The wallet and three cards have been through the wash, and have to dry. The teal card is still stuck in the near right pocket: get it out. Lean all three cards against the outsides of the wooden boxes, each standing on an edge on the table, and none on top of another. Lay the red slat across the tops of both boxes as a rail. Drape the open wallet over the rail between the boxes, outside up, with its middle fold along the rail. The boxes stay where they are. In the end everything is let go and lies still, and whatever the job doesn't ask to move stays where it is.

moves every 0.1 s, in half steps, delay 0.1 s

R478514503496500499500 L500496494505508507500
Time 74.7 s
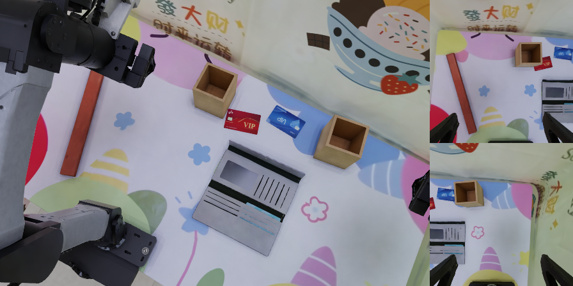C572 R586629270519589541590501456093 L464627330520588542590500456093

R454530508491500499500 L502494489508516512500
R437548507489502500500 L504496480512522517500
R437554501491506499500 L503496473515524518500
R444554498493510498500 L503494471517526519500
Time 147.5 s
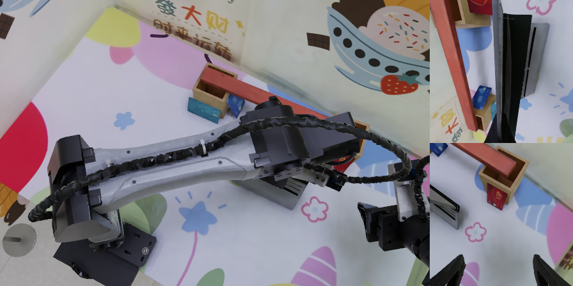C572 R577662274492582557599499516077 L529651297517591537459540418003

L480342528545494476499
L481344532545494476499
L483346538545494476499
L491360558543494477499
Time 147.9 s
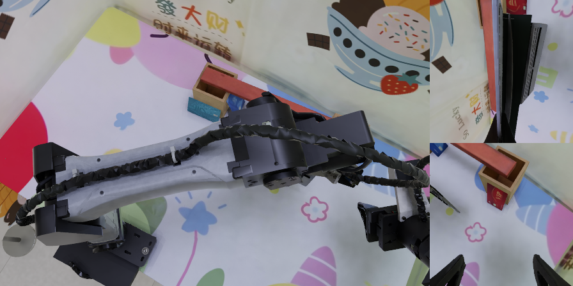C572 R577662274492582557599499516077 L531632300525581553464558427003

L499374575540496480499
L509400588536496483499
L519420597533496486499
L521438584528498488499
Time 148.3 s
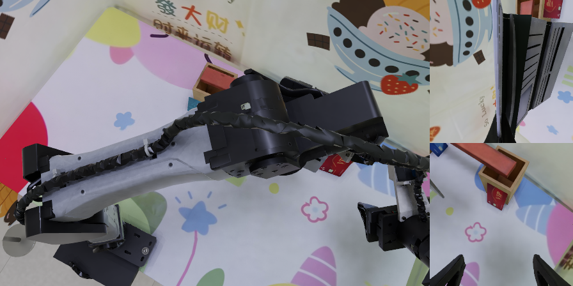C572 R577662274492582557599499516077 L533621309529573562468569435003

L527446584523500488499
L532446586520500485499
L526448576517500483499
L528454575516500484499
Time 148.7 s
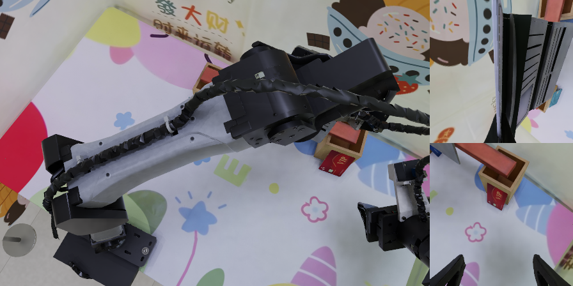C572 R577662274492582557599499516077 L537620321528568567469573439003

L527460567514502485499
L529458566511502483499
L522460550511502483499
L519458542509502484499
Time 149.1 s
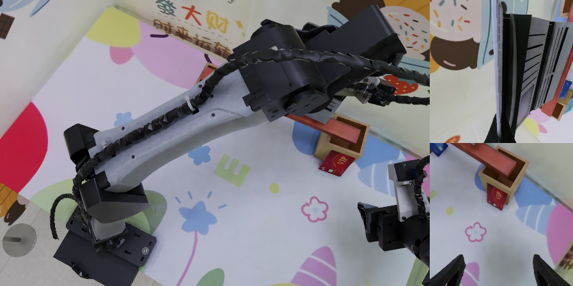C572 R577662274492582557599499516077 L542621330528567568469574440003

L515456537509504484499
L514456540509502484499
L509460539510500486499
L509460533510500486499
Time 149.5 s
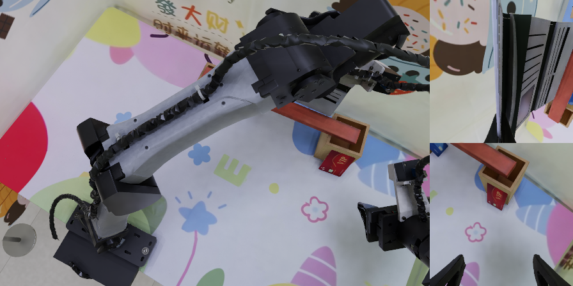C572 R577662274492582557599499516077 L543621334529567568469574441003

L511458530509502484499
L508456529509500484499
L507454532511500483499
L506454530511500483499
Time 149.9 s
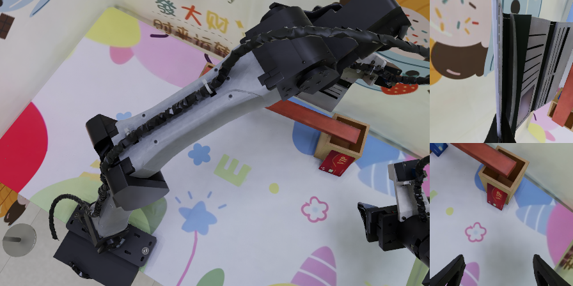C572 R577662274492582557599499516077 L545622337530566569469575441003

L503456522510500486499
L502456518510500486499
L501454516509500484499
L498456513510500486499
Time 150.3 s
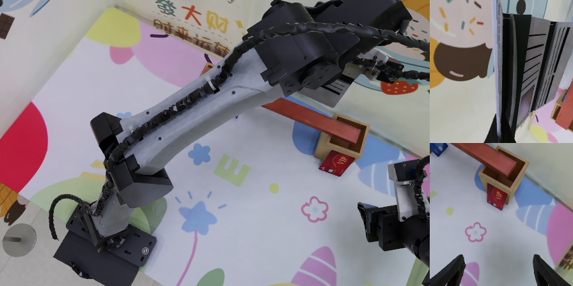C572 R577662274492582557599499516077 L546622337530566569469575442003

L498456513510500486499
L496456514510500486499
L496458512508498487499
L494464506505500490499
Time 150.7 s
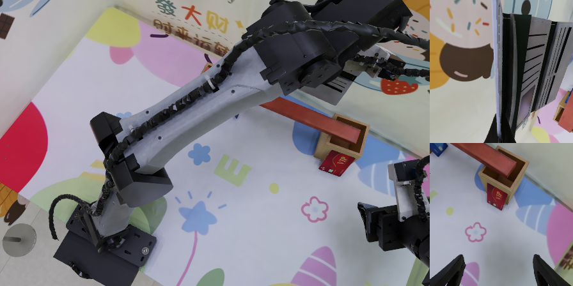C572 R577662274492582557599499516077 L546620339531564570471577443003

L494468500504500492499
L494472496504500492499
L494476496502500493499
L494486496
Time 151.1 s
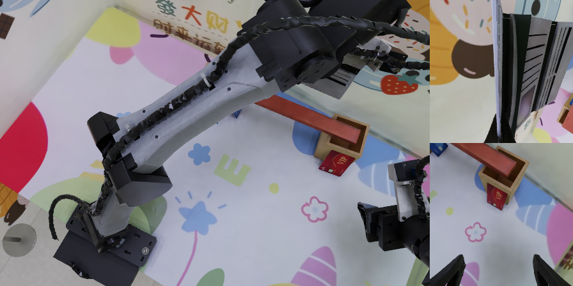C572 R577662274492582557599499516077 L546617340534562571473579444003

L497496497
L500506500
L503510501
L503510501
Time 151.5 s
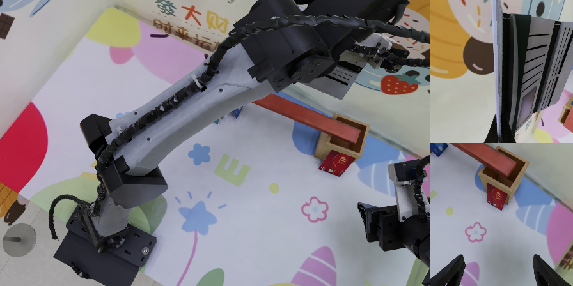C572 R577662274492582557599499516077 L546615339535561571474579445003

L503510501
L503510501
L503510501
L503510501
L501508502
L503508501
L503508501
L501508502
L500508500
L498536494503500501499
L496562489506500500499
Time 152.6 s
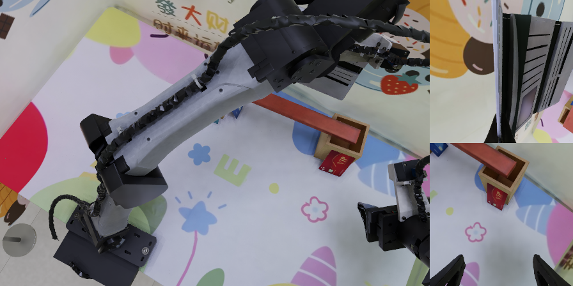C572 R577662274492582557599499516077 L545621339533563570472578443003

L490568476509500497499
L489526470518500485499
L491476456523500475499
L485452446522500473499
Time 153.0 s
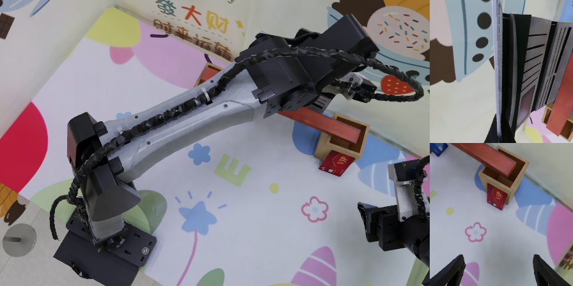C572 R577662274492582557599499516077 L542636334530565570467575443003

L479448440522498473499
L472460438520496478499
L468476437519494483499
L468486439520494485499
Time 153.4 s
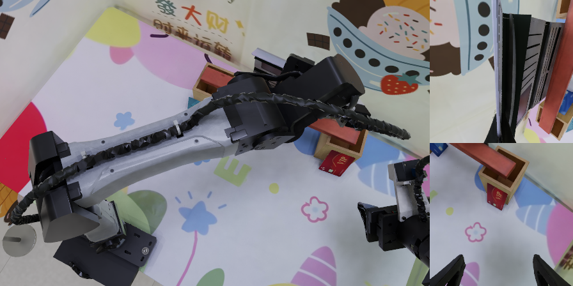C572 R577662274492582557599499516077 L538634322536557574473582450003

L464496440522494484499
L465500442523494481499
L467506448523494481499
L468508452524492479499
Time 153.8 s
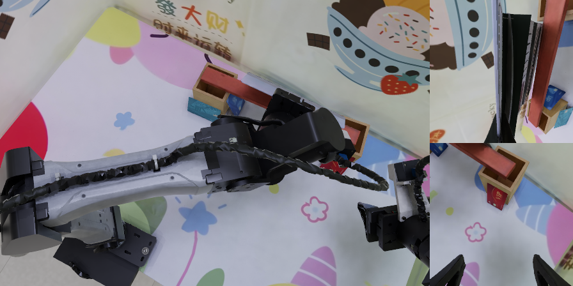C572 R577662274492582557599499516077 L534639313538551577474586456003

L472516457524492479499
L472520457526492478499
L474526462526494478499
L475528466526494478499
